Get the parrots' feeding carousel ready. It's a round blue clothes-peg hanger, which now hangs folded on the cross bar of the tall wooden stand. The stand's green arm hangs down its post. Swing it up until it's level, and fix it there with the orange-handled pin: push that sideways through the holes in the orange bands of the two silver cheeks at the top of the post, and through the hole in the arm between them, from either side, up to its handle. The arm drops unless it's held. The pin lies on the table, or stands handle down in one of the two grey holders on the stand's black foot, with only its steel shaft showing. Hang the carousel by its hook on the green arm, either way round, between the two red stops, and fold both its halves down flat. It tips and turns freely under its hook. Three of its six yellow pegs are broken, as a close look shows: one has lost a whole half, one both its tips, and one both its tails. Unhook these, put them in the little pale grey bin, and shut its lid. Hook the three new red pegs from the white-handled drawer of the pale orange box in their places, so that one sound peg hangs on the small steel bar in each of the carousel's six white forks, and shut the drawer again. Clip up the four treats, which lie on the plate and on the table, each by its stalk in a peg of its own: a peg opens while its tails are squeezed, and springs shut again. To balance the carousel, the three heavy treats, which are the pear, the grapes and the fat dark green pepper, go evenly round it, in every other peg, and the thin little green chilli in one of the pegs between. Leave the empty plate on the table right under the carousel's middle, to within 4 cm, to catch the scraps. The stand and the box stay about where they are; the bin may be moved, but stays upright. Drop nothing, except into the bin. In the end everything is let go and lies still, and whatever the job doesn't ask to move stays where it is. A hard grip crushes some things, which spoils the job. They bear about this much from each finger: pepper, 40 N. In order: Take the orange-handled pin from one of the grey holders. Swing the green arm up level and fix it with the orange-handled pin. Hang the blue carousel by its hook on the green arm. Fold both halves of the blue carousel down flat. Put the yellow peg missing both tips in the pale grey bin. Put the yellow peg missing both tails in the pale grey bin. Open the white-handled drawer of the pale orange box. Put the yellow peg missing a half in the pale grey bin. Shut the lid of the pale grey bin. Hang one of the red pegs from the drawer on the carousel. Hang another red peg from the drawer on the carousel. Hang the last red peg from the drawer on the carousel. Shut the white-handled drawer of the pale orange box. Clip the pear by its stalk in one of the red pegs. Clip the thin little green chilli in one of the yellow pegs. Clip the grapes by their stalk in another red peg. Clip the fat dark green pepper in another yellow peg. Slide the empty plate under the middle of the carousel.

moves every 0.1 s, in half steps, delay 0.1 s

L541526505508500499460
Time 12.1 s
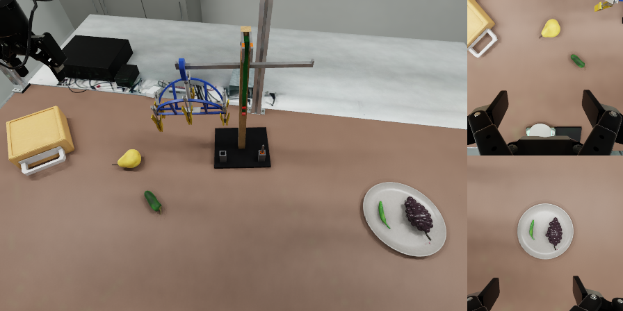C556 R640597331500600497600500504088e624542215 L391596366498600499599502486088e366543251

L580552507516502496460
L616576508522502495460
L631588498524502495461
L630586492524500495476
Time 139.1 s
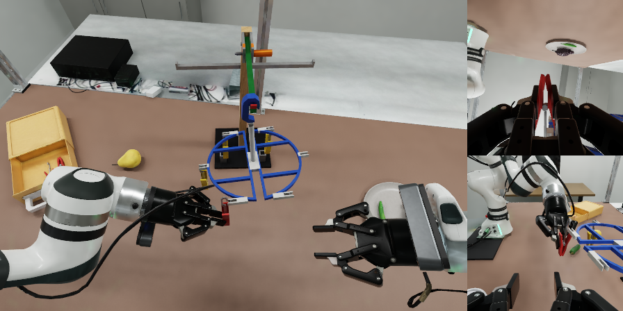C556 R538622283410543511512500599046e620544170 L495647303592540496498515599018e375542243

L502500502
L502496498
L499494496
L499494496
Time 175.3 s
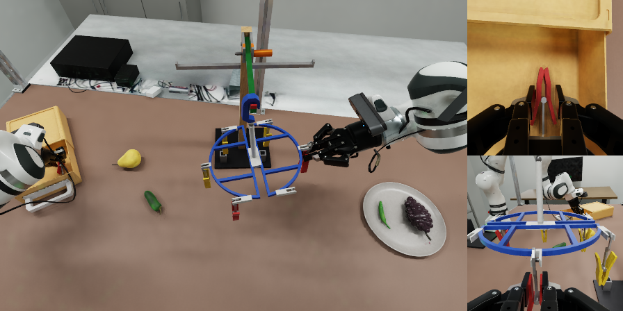C556 R545638343408536483485507599018e620560248 L331705380488591541586488550028e357563287

R496500501 L495510511
L495510509
R498502500 L497506505
R496502501
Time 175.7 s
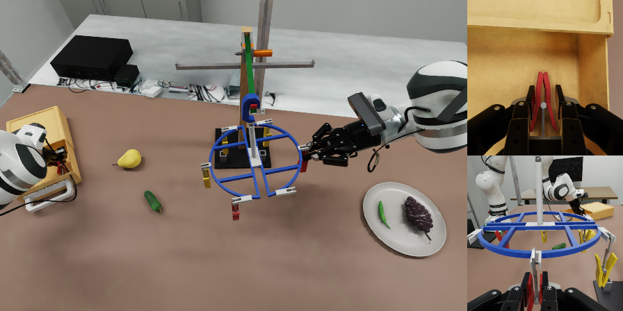C556 R544638344408536483485507599018e620560248 L331706381488590542586488550028e356564288

R494502499
R490500499 L502496500
R490500497 L502496498
R490500497 L502496498
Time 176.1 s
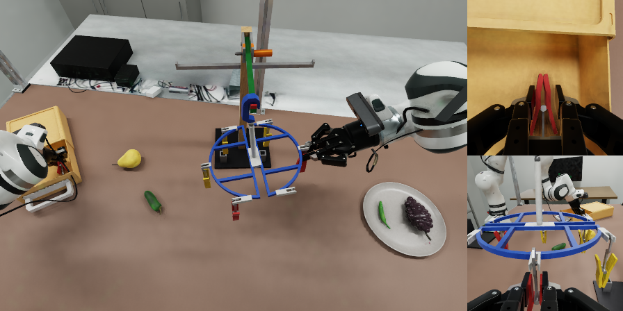C556 R543638344408536483485507599018e620560248 L330707382488590542586489550028e356565289

R490500497 L502496498
R494500499 L502496498
L502496498
L502496498
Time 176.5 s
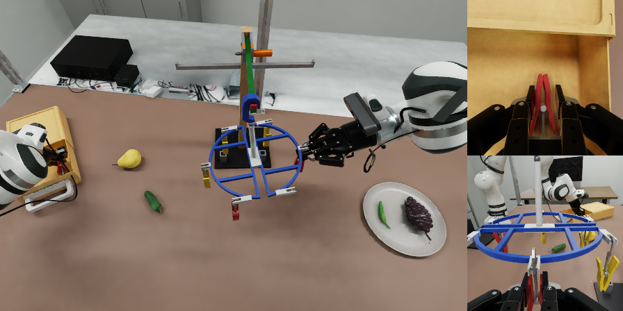C556 R542638343408536483485507599018e619560248 L330707382488590542586488550028e356565289

L502496498
L502496498
L502496498
L502496498
L502496498
L501496496
L501498496
L501500496
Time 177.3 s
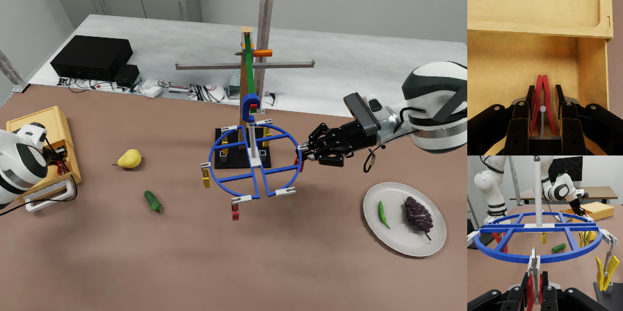C556 R542638343408536483485507599018e619560248 L330706382488590542586488550028e356565289

L501502494
L501502494
R500508498 L501502494
R500516498 L499500496
R499522496
R499526496
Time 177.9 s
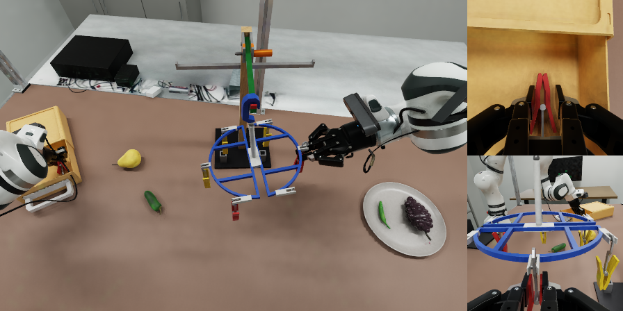C556 R542639344408536483485507599018e619560249 L331706381488590542586488550028e356564289

R495526495
R493524493
R491524493
R489522491
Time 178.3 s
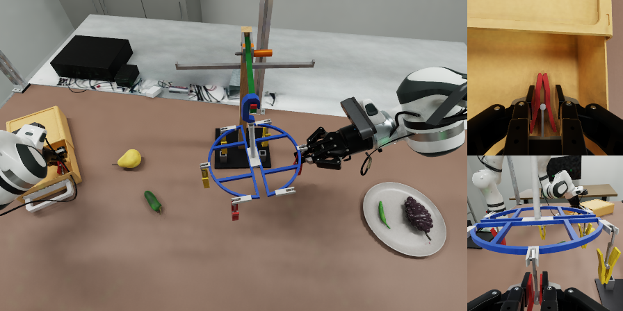C556 R541642344408536483486509599018e619561250 L331706381488590542586488550028e356564288

R493516493506498501490
R495512493506498501490
R499506494506498501490
R501504494506498501490
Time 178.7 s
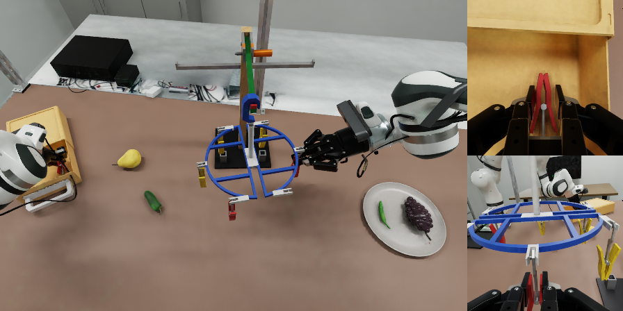C556 R540644343408536483486510599018e619562251 L330706381488590542586489550028e356564288

R501504494506498501490
R501504494506498501490
R501504494
R501502494
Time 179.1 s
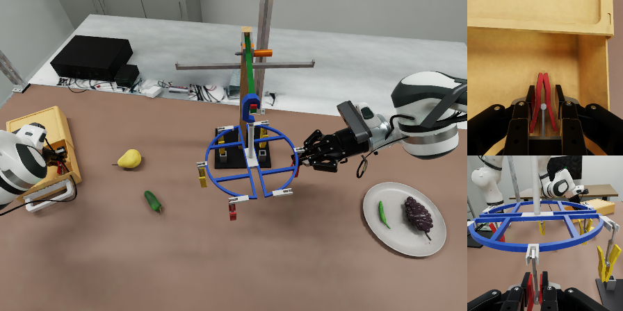C556 R540644343408536483485508599018e619562251 L331706381488590542586489550028e356564288

R501500496
hold
hold
hold
